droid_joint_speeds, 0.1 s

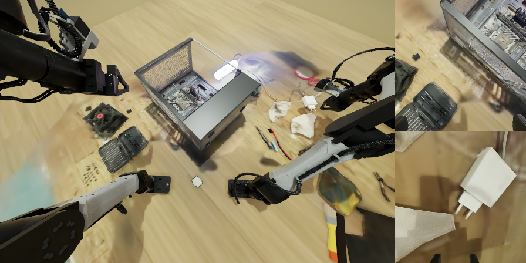R joints -44 141 134 -68 -1 -82, 389 -603 90, 20 -17 -97, 60 -76 26, 26. L joints 12 77 98 -84 7 12, 273 266 316, 47 -2 -88, -3 -100 1, 94. Camera 57 2 561, 35 3 -94, 5 -100 -2

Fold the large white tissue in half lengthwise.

[-0.01, 0.15, 0.17, -0.04, 0.03, -0.06, 0.72, 0.00, 0.00, 0.00, 0.00, 0.00, 0.00, 0.00]
